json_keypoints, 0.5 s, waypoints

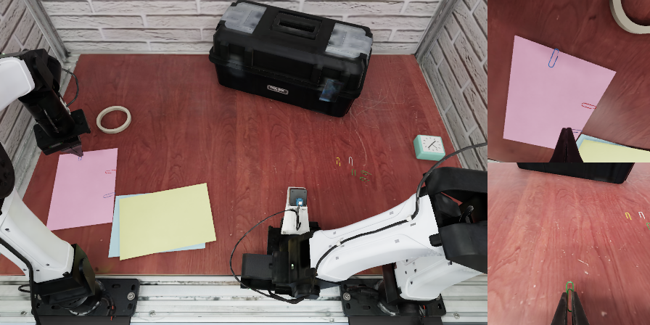R 156 -108 53, 85 -4 -52, -4 -100 1, 7. L 304 373 87, 0 0 -100, 47 -88 0, 0. Camera -118 -6 707, 53 0 -85, 0 -100 0
{"right": {"points": [53.2, -103.5, 115.6, 156.1, -95.2, 53.2, 155.0, -121.7, 53.4]}, "left": {"points": [303.3, 373.2, 207.5, 308.2, 364.4, 87.5, 298.8, 382.1, 87.5]}}

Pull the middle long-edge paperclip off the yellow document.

{"right": {"points": [95.0, -153.0, 113.0, 195.3, -147.3, 46.5, 194.4, -167.3, 46.5]}, "left": {"points": [306.6, 379.9, 201.4, 309.4, 370.0, 81.5, 300.3, 387.8, 81.5]}}
